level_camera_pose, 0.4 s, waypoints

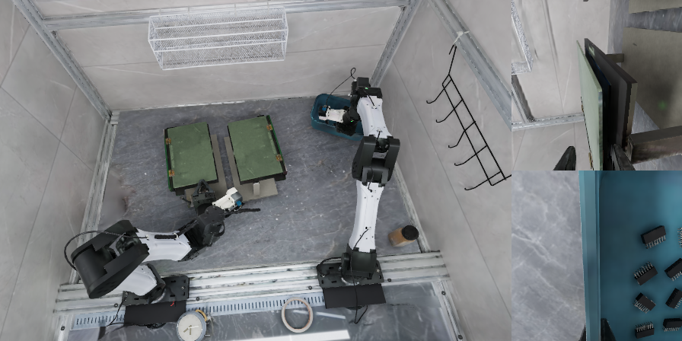R 317 917 668, -14 97 19, 36 -13 92, 3. L -184 836 392, -22 18 96, 2 98 -18, 27. Camera 973, -1 88 47, 100 1 0
R579729417486597519536487592003 L454709348478518596502598482027

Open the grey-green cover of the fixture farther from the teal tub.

R572715400484597516531489594000 L454709351479518596504598482026
